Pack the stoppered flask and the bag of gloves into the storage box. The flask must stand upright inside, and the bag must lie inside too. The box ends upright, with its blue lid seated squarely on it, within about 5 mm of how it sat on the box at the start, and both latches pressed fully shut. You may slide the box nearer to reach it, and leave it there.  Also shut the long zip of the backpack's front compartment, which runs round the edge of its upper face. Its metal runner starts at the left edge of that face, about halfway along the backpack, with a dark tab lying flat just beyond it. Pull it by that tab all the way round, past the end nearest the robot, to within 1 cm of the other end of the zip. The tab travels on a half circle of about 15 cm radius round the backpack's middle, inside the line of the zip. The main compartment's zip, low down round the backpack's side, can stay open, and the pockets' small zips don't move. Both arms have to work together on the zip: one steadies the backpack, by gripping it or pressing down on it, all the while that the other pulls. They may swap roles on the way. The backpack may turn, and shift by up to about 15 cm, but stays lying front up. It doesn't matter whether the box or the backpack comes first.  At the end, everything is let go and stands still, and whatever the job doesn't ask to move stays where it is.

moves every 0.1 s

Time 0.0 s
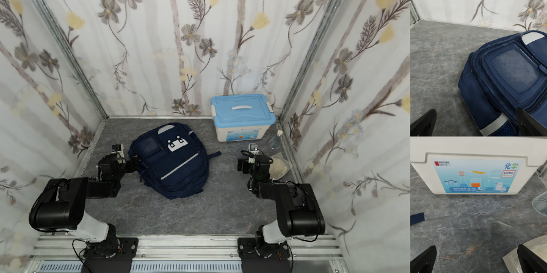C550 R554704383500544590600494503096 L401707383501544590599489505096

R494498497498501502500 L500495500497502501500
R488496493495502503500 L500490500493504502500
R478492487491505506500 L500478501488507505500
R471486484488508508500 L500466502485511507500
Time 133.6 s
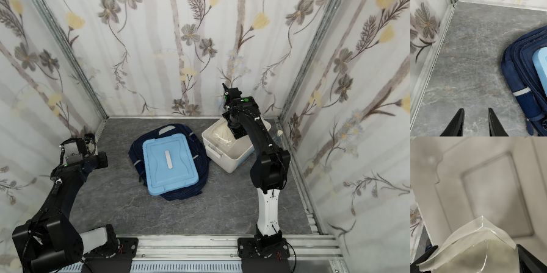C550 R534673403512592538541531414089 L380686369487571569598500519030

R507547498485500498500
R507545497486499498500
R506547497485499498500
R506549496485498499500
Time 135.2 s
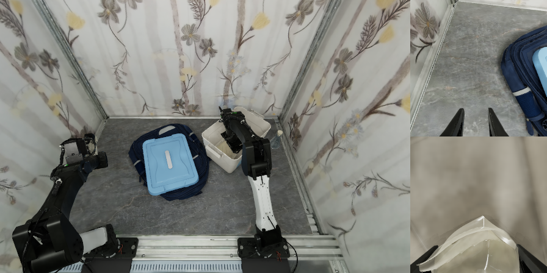C550 R537716407518598508541500409089 L380686369487571569598500519030

R504516492495499502500
R504517491494499501500
R504520490494499501500
R504517491494499501500
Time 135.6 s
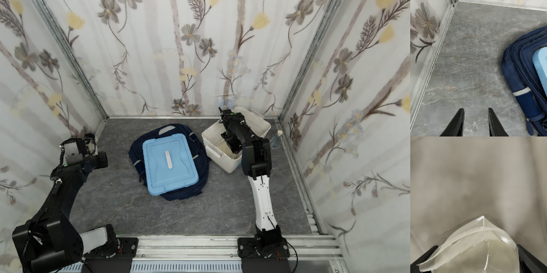C550 R537718408518598509541501409089 L380686369487571569598500519030

R504515490494499501500
R504512490494499501500
R504511489494499501514
R504511489494499501506
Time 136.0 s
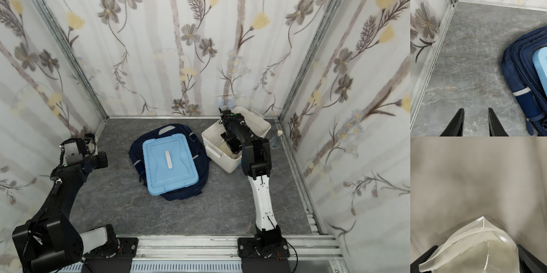C550 R537719408518598509541501409092 L380686369487571569598500519030

R504511488493499501505
R504508490494500501500
R503506492496500501500
R501504493497500501500
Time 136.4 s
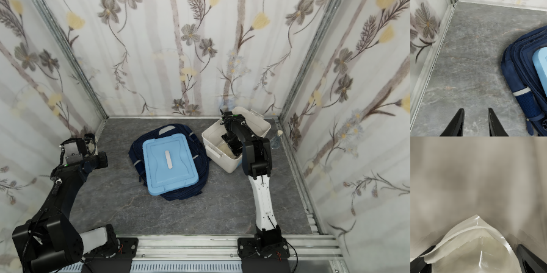C550 R539721406517598506541499409094 L380686369487571569598500519030

R500502495
R499498499
R499497500
R500497500
R500497501
R500497501
R500497501
R500497501
R500497501
R500497501
R500497501
R500497501
R500497501
R499489501
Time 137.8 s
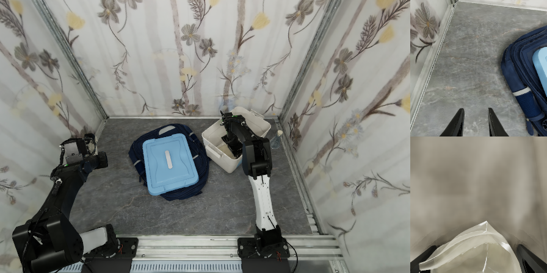C550 R539722405517599504542496409094 L380686369487571569598500519030

R499481501502500500500
R498465501504500500500
R497452501507500501500
R497433502512500502500
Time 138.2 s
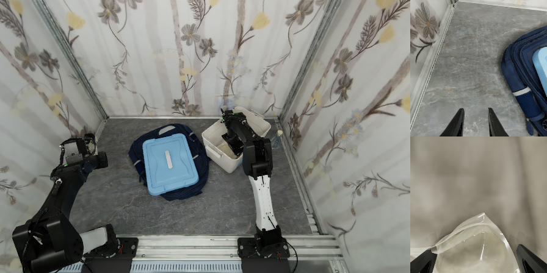C550 R539718404517599504542496409094 L380686369487571569598500519030

R498419503516500502500
R498413503520501503500
R497414502521501503500
R497419499521501503500
